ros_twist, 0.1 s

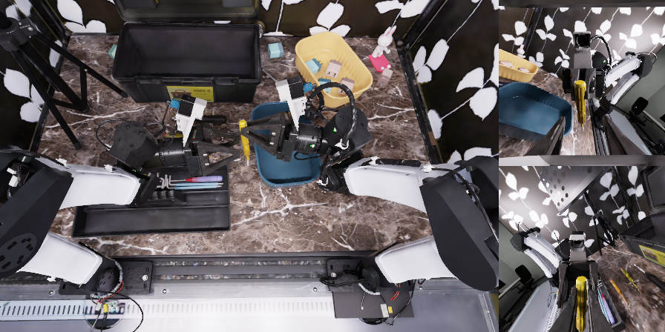R 269 -14 224, 10 99 8, 83 -4 -56, 14. L 246 16 198, 7 -99 7, -83 -2 56, 54. Camera 0 0 700, 38 -3 -93, -1 -100 3

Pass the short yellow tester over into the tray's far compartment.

right_twist: {linear: {x: -0.011, y: 0.027, z: 0.034}, angular: {x: 0.01, y: 0.03, z: 0.05}}
right_gripper: {position: 0.000}
left_twist: {linear: {x: -0.006, y: -0.029, z: 0.029}, angular: {x: 0.02, y: 0.03, z: -0.01}}
left_gripper: {position: 0.056}
